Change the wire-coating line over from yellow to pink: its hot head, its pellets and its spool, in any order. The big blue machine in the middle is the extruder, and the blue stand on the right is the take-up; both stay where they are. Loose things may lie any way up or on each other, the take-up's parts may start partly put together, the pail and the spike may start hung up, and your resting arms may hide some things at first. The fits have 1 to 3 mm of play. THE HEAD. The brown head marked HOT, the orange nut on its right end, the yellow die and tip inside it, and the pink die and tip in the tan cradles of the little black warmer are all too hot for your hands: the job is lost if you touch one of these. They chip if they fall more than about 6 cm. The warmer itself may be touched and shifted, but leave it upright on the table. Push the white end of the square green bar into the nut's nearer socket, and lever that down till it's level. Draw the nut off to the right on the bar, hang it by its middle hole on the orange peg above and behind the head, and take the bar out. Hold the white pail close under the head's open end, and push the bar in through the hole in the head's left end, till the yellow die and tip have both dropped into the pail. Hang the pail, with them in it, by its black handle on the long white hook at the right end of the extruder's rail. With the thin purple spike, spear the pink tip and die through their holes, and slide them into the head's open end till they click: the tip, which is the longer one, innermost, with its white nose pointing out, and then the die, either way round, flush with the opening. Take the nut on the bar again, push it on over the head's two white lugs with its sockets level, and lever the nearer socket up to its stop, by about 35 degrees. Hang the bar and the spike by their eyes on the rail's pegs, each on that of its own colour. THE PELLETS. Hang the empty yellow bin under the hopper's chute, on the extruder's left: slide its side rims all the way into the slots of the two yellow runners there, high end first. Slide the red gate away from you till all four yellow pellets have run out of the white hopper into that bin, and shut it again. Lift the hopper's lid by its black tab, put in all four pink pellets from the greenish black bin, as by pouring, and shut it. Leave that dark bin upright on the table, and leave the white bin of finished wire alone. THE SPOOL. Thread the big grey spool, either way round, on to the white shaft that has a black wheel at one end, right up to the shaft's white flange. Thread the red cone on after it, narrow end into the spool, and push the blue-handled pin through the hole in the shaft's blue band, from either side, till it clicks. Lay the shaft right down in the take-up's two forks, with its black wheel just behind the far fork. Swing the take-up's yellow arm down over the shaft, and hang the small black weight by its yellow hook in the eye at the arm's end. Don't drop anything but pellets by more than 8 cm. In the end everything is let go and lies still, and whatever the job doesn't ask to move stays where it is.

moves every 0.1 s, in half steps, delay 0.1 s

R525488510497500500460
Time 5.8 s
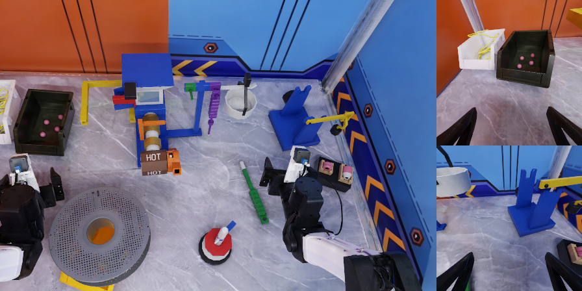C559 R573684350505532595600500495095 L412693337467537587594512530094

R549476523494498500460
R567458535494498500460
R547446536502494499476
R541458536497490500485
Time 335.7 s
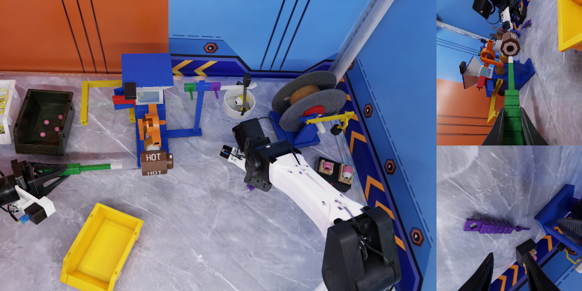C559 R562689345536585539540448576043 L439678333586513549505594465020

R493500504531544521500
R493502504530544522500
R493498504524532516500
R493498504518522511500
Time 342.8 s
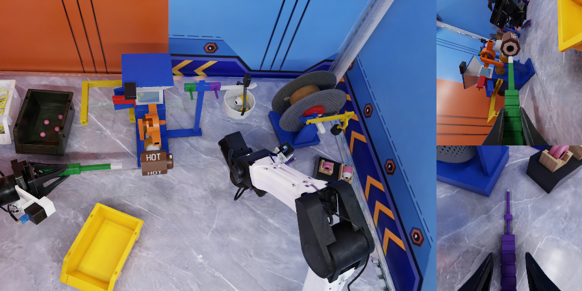C559 R567702347556574538556500417043 L439678333586513549505594465020

R508526506
R507524505
R504516505
R501512504
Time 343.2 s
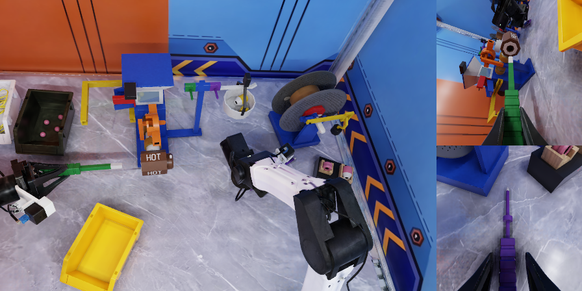C559 R569705348556574538556500417043 L439678333586513549505594465020

R500510503
R501510502
R500510500
R500510500
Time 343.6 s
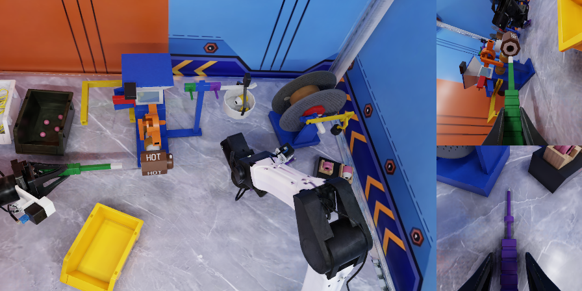C559 R569705348556574538556500417043 L439678333586513549505594465020

R500510500
R499508498
R497504500
hold
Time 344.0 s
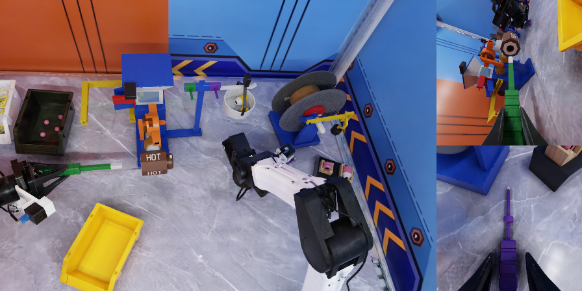C559 R569706348554575537557500418043 L439678333586513549505594465020

hold
hold
hold
R500498500502500499465
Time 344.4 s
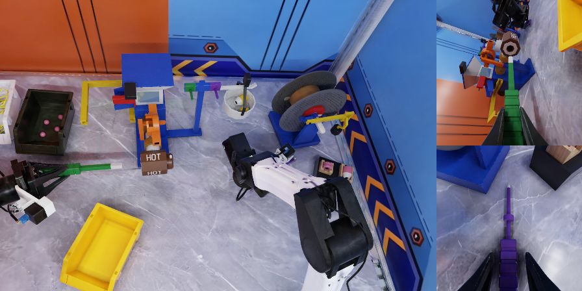C559 R568706348554576537557500418043 L439678333586513549505594465020

R500498500502500499465
R500498500502500499482
R500498500502500499489
R500498500502500499489
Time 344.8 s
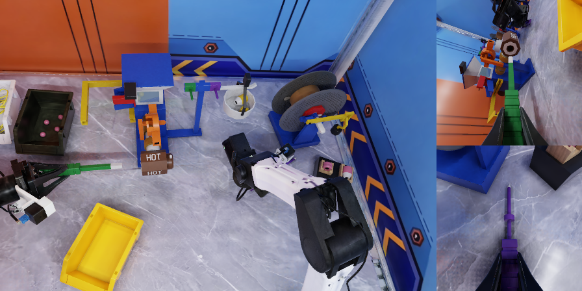C559 R569706348554576538557500418020 L439678333586513549505594465020

R500498500502500499489
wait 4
R501474502
R500448506503500500490
R498422507506500500490
R496398514508500503490
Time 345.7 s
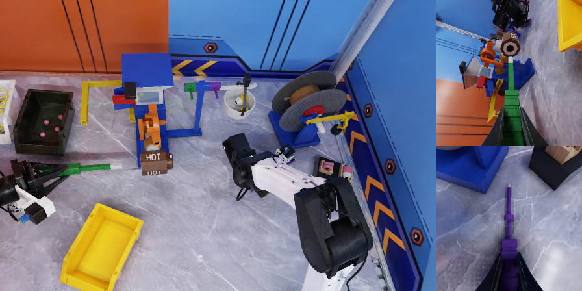C559 R569705347555576536557498418020 L439678333586513549505594465020

R496394495500498513490
R501404470489496520490
R506432434474490525490
R513452414465486530490
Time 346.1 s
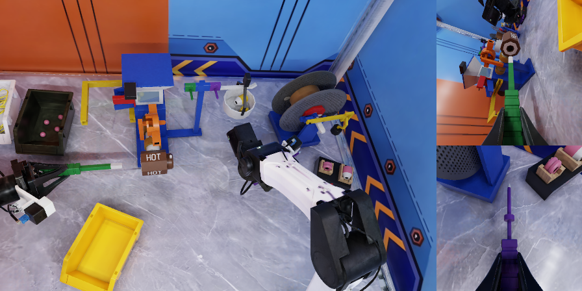C559 R569693345549580535558500418020 L439678333586513549505594465020

R507470428471488525490
R506478421473484526490
R505482414472480529490
R504482428477482525490
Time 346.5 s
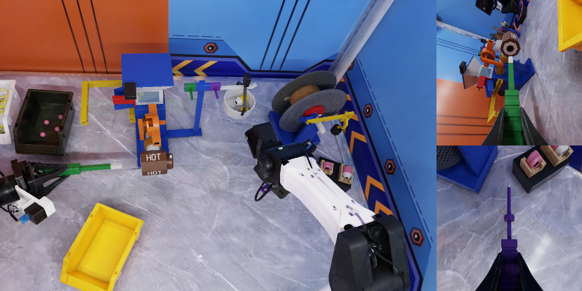C559 R572689334538589527562497422020 L439678333586513549505594465020

R509474428487478527490
R511478427491472529490
R514484430494474526490
R527484442506470522490
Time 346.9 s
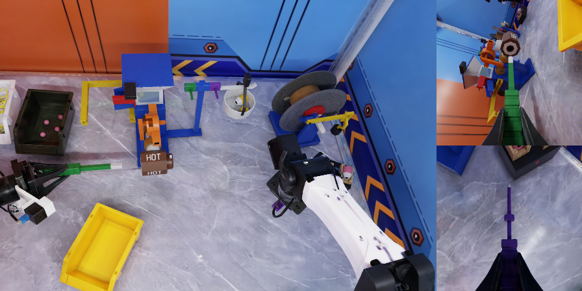C559 R577687322526593524568499427020 L439678333586513549505594465020

R534494454517462517490
R531498465519466513490
R533496480525464505490
R536496493533460498490
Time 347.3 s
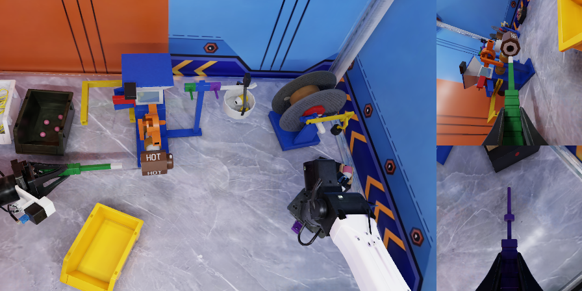C559 R585688313519593531576506435020 L439678333586513549505594465020

R531498497529466496490
R540494497532466491490
R545490506536462487490
R557496501540460479490
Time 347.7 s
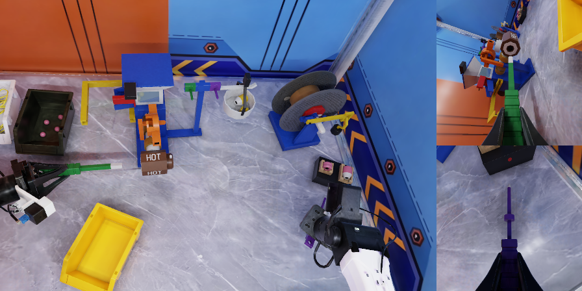C559 R594692306519589541582508443020 L439678333586513549505594465020

R559494501542456475490
R556492515542454469490
R551486525539454469490
R534478534536456471490
